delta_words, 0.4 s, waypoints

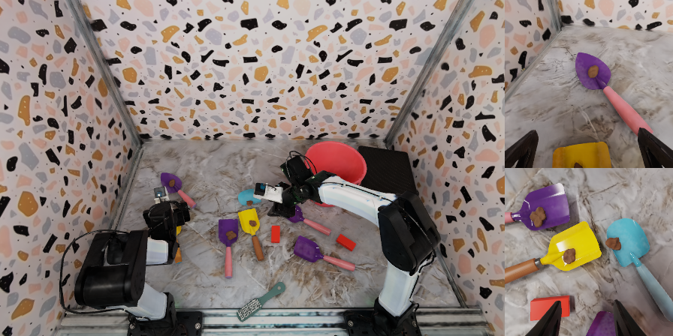R 69 767 475, -53 83 17, 13 -12 98, 50. L -294 791 491, -25 43 87, 96 1 27, 93. Camera 871, 0 76 65, 100 0 0

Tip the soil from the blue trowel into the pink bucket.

R left 9 down 1 away 45 tipaway 1 ccw 13 tipright 20 open 1 L right 0
